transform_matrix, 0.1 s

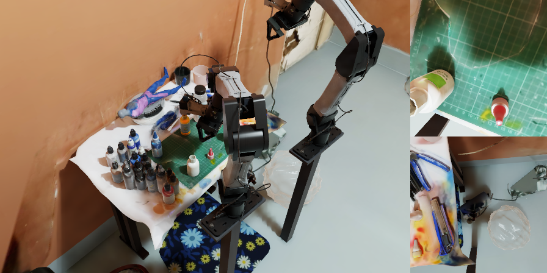R 269 -255 302, 44 0 -90, 0 -100 0, 92. L 211 132 119, 20 23 -95, 42 -90 -13, 39. Camera -404 688 1018, 50 -45 -74, -67 -74 0
right matrix: 0.897 -0.003 0.442 0.269 -0.004 -1.000 0.002 -0.255 0.442 -0.003 -0.897 0.302; gripper: 0.092
left matrix: 0.886 0.420 0.199 0.211 0.374 -0.898 0.233 0.132 0.276 -0.132 -0.952 0.119; gripper: 0.039

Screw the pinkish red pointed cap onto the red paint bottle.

right matrix: 0.897 -0.003 0.443 0.269 -0.004 -1.000 0.002 -0.255 0.443 -0.003 -0.897 0.302
left matrix: 0.949 0.315 0.006 0.200 0.315 -0.949 -0.008 0.115 0.003 0.009 -1.000 0.105; gripper: 0.040
